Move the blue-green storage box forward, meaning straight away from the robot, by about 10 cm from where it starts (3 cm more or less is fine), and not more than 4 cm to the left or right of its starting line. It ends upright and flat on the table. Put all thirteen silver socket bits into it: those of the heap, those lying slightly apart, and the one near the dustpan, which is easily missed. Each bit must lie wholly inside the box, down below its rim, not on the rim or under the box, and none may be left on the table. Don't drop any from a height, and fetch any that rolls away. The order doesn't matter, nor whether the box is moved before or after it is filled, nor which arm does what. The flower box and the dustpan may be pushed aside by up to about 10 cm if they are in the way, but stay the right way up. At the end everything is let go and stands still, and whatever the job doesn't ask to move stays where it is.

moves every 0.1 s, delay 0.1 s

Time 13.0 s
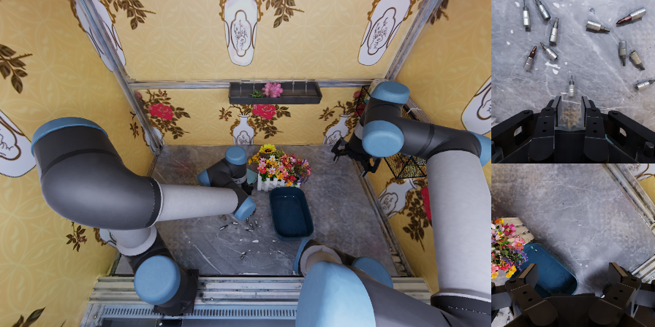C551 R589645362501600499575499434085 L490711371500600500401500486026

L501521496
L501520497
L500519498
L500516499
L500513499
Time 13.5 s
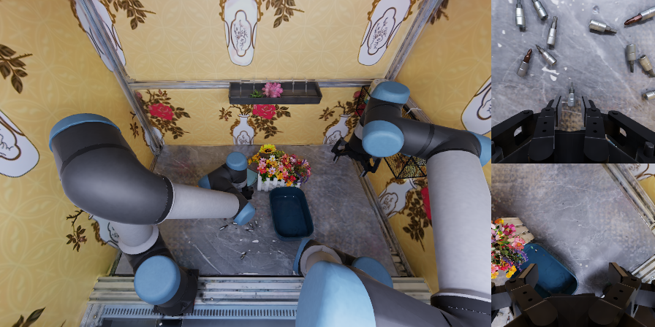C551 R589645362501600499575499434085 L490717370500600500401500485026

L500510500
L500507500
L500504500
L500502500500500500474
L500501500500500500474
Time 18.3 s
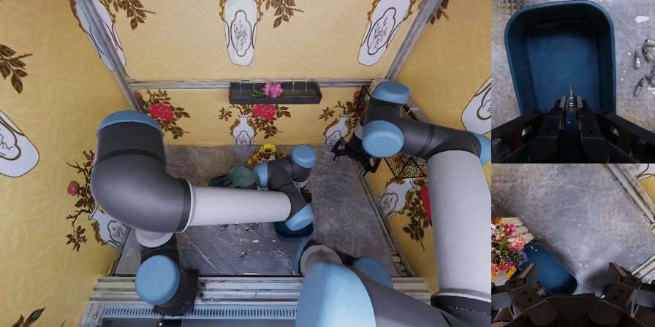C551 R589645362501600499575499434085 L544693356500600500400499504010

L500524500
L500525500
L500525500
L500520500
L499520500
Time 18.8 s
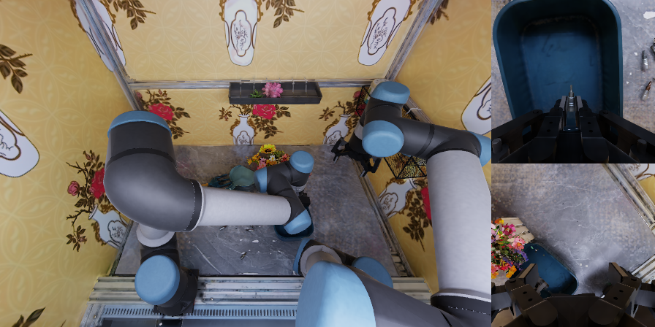C551 R589645362501600499575499434085 L544701356500600500400500504010

L499521500
L499522500
L500524500
L500524500
L500525500
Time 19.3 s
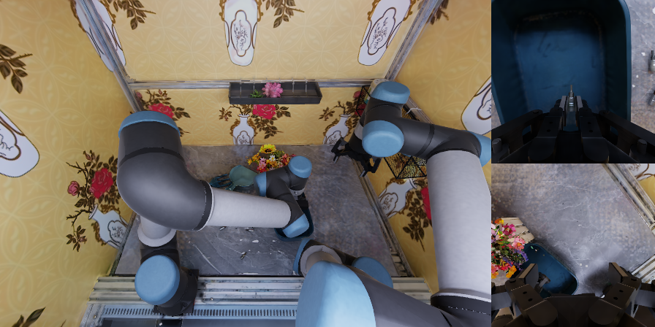C551 R589645362501600499575499434085 L544707356500600500400500504010

L500525500
L500520500
L499516500
L499512500
L499508500500500500517
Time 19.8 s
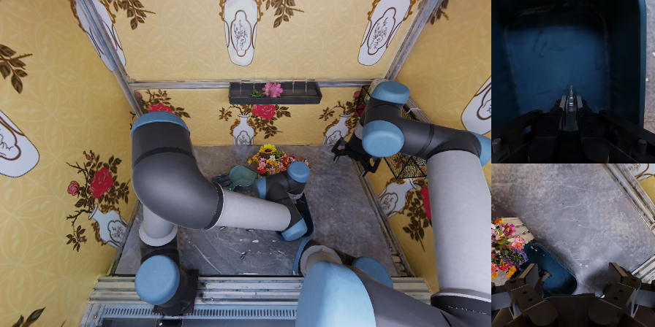C551 R589645362501600499575499434085 L544714356500600500400500504010

L500505500500500500517
L500496500500500500517
L500489500500500500517
L500483500500500500506
L500481500
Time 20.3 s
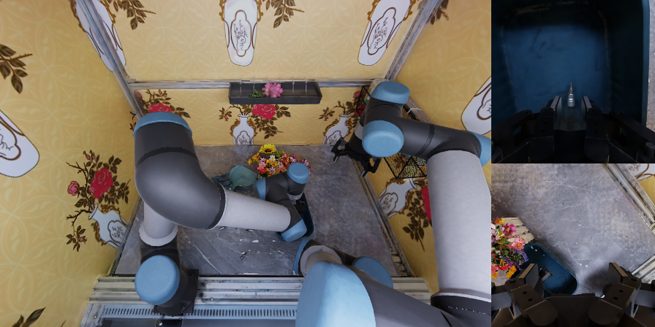C551 R589645362501600499575499434085 L544714356499600500400499504027

L500478500500500499540
L499476500500500499540
L499477500500500499540
L498476500500500499540
L497475499500500499529
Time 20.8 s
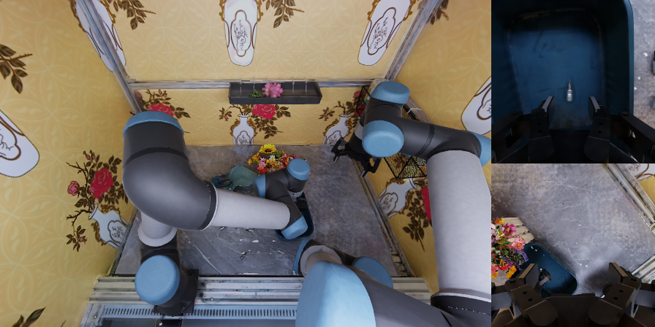C551 R589645362501600499575499434085 L543709356499600500400499504050

L497476499500500499514
L498481499500500499505
L499486500
L500490500
L501493500
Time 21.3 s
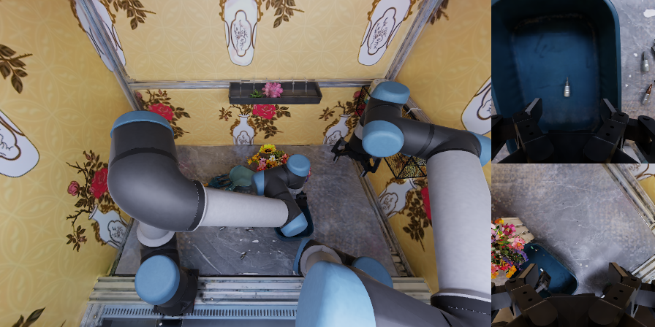C551 R589645362501600499575499434085 L542704356499600500400499504071

L501495500
L502496500
L501496500
L501497500
hold
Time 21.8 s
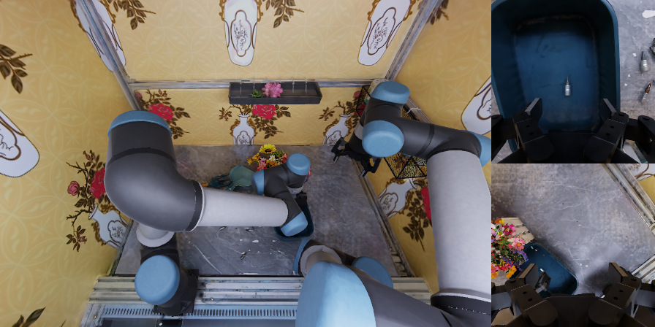C551 R589645362501600499575499434085 L542703356500600500400500504071

hold
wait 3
L489501500500502501500
L462500498500506501500
L427500494500511501500
L396502489500515500500
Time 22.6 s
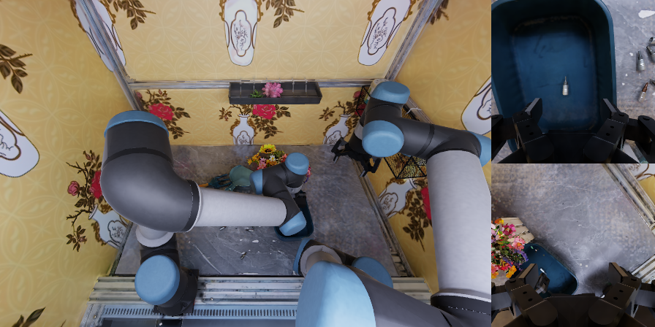C551 R589645362501600499575499434085 L539702356500600500400500506071

L383505485500517500500
L396507484500516500500
L425507487500511500500
L453506491500507500500
L474504495500504500500
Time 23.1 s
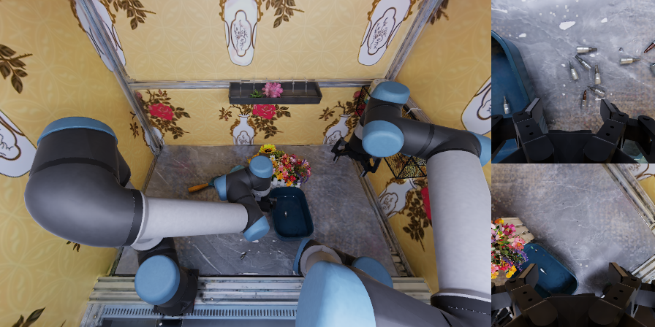C551 R589645362501600499575499434085 L510703352500600500402500521071

L487503497
L494502498
L497501499
L498501499
hold
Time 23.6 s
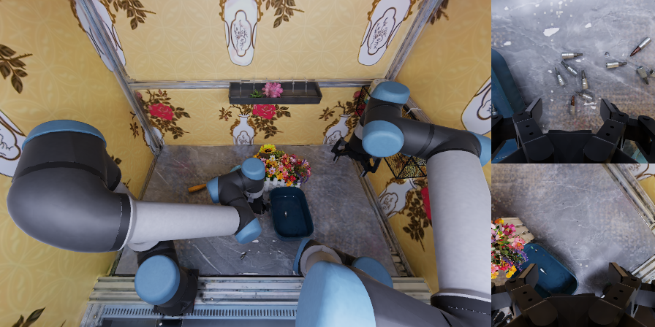C551 R589645362501600499575499434085 L506703351500600500403500524071

hold
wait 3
L501506499
L500512498
L500517497
L499522496
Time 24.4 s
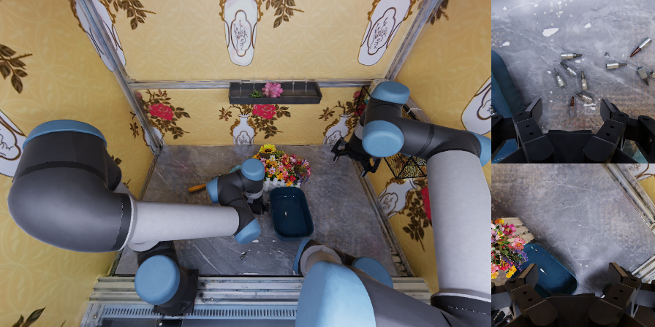C551 R589645362501600499575499434085 L505704351500600500403500523071

L499524496
L499525495
L499525495500501501500
L499526495
L499520496
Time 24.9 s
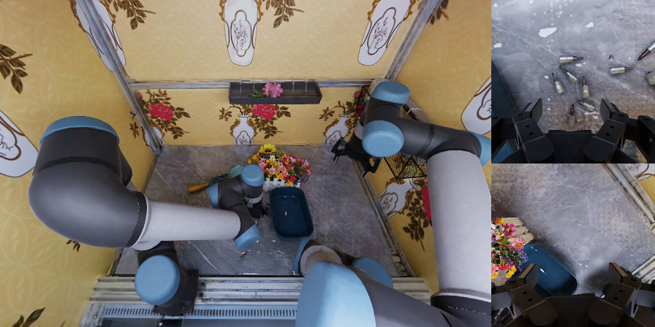C551 R589645362501600499575499434085 L505711350500600500403500524071

L499520497
L499521498
L499523499
L499522499
L499518500
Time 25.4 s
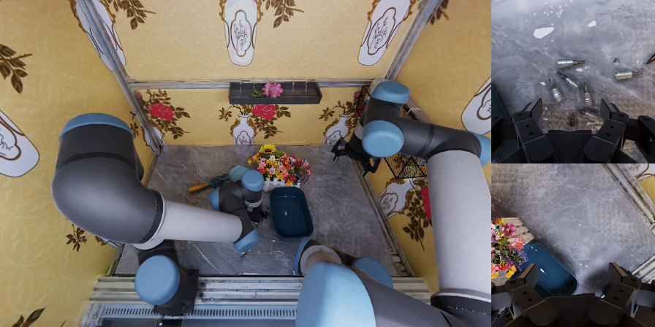C551 R589645362501600499575499434085 L505717349500600500403500524071

L499514500
L499510500
L499506500
L499503500
L499499500
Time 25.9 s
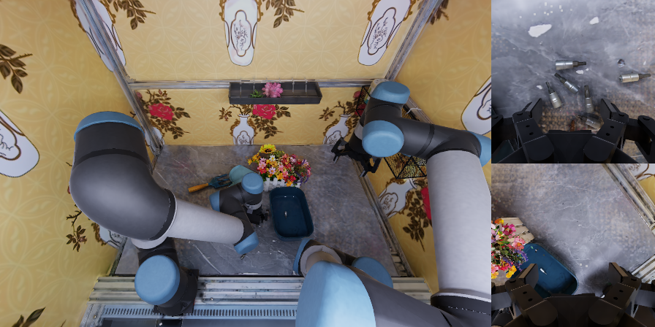C551 R589645362501600499575499434085 L505721349500600500403500524071

L499498500500501500490
L499497500500501500490
L500496500500501500481
L500496500500500500481
L500497500500500500481
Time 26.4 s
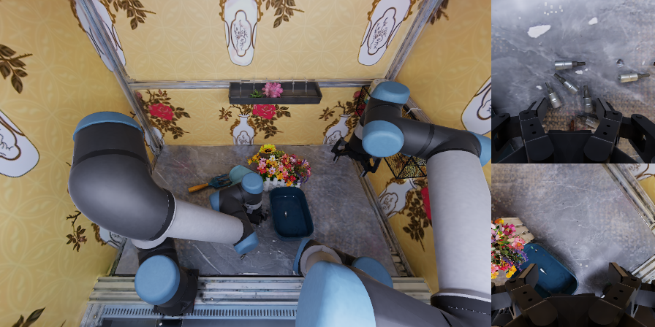C551 R589645362501600499575499434085 L505720349500600500403500525061

L501497500500500500482
L501498500500500500460
L501498501500500500460
L501498501500500500460
L501499501500500500460
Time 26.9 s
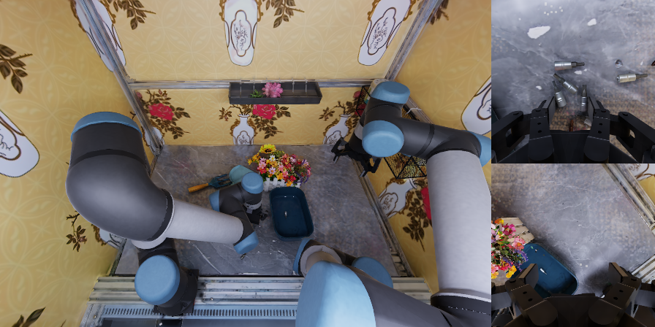C551 R589645362501600499575499434085 L505720349500600500403500525034

L501498500500500500473
L500497500500500500480
L500492500500500500480
L500486500500500500480
L500481500
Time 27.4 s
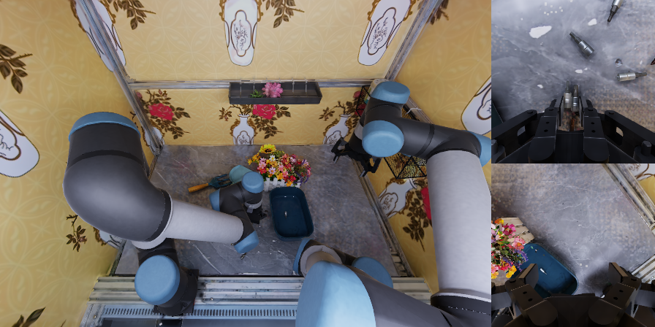C551 R589645362501600499575499434085 L505719349500600500403500525020

L500480500
L501479500
L502478500
L503477499
L504477499
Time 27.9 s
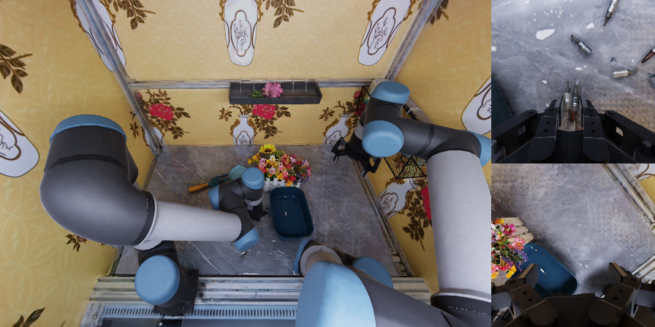C551 R589645362501600499575499434085 L505713349499600500403500525020

L504480499
L505480499
L506480499
L507479499
L508478499
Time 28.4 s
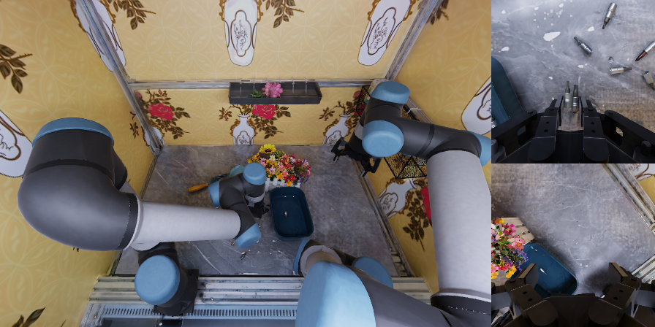C551 R589645362501600499575499434085 L507706349499600500403500525019

L508480499
L506486499
L504491499
L502495499
L501498500
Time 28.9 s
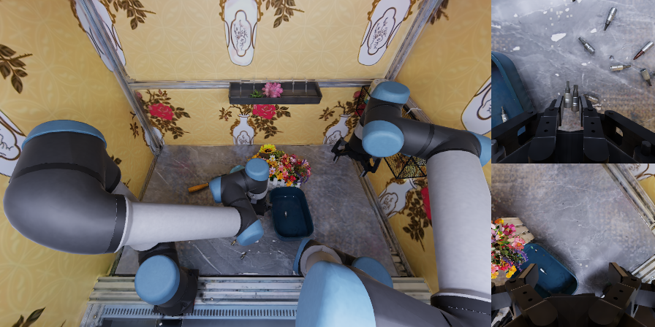C551 R589645362501600499575499434085 L508701349499600500403500525019

hold
hold
hold
L524500500
L577500499500502500490
L628505493500503500490
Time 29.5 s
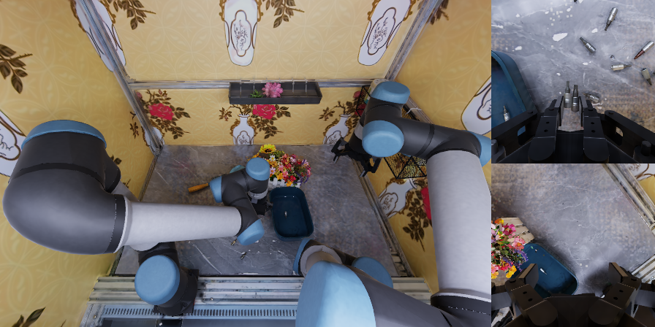C551 R589645362501600499575499434085 L510700349500600500403500525019

L617505492
L614509487
L578509489
L549507491
L527505495
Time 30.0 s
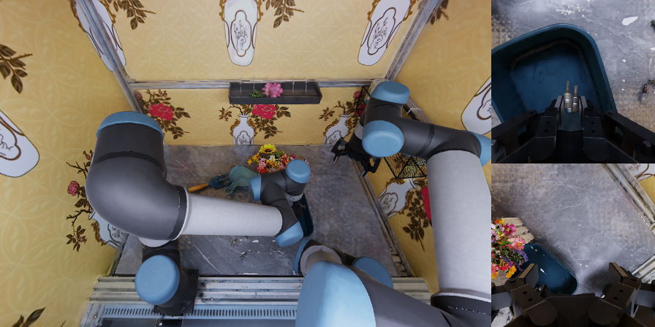C551 R589645362501600499575499434085 L542701347500600500404500527019

L513504497
L506503499
L502503499
L500502500
L499502500
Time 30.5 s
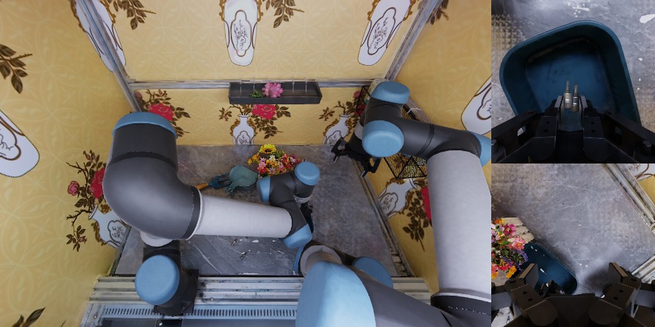C551 R589645362501600499575499434085 L547702346500600500404500527019

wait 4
L499506500
L499512500
L500517500
L500521500
L500523500
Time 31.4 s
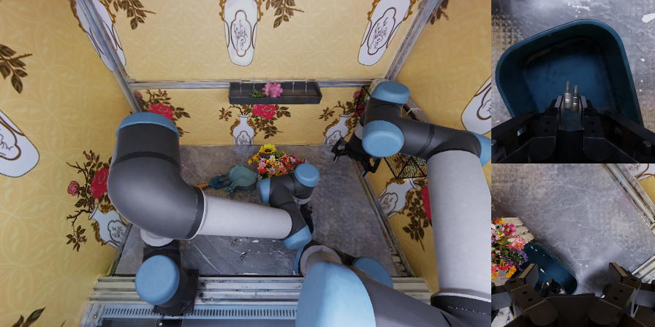C551 R589645362501600499575499434085 L547704346500600500404500527019

L500525500
L499525500
L499526500
L499521500
L499517500
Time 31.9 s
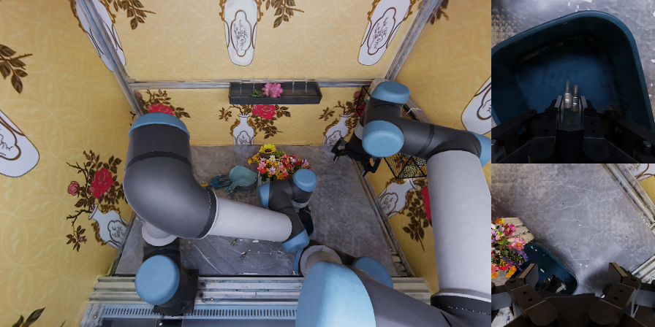C551 R589645362501600499575499434085 L547712346500600500404500527019

L500511500500501500514
L500506500500501500507
L500497500500500500507
L500490500500500500507
L499483500
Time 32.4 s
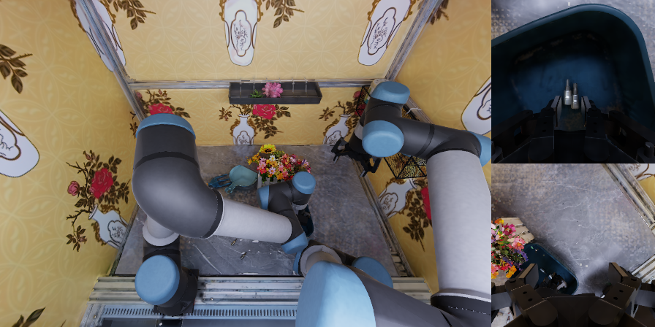C551 R589645362501600499575499434085 L547715346500600500404500528026

L500478500
L500475501
L499473501
L499473502
L499478502
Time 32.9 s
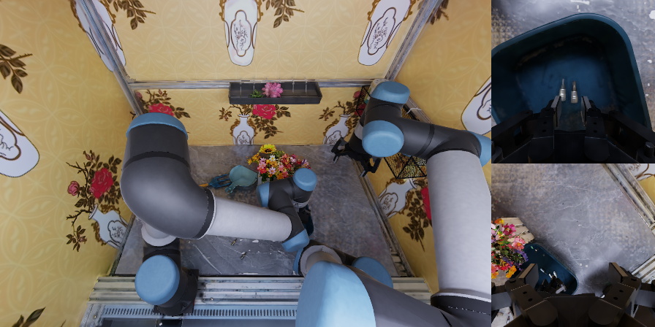C551 R589645362501600499575499434085 L546709346499600500404499527026

L498478503
L496478503
L495476504
L496479503
L497484503
